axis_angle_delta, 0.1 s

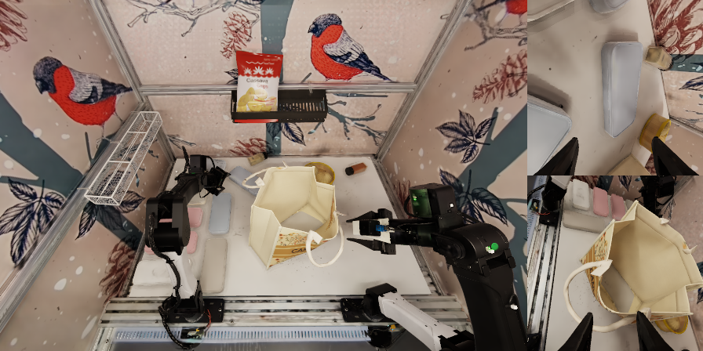R 126 -166 360, 32 73 -60, 91 -7 40, 41. L 494 240 108, 55 -44 -71, 56 -44 70, 66. Camera -124 58 887, 64 1 -77, 0 -100 -1

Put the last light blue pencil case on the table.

right position: -0.7 -0.1 -0.6; rotation: -0.49 0.55 0.68 2.0; gripper: 4.1
left position: -0.2 1.3 5.0; rotation: -0.15 -0.95 -0.28 6.5
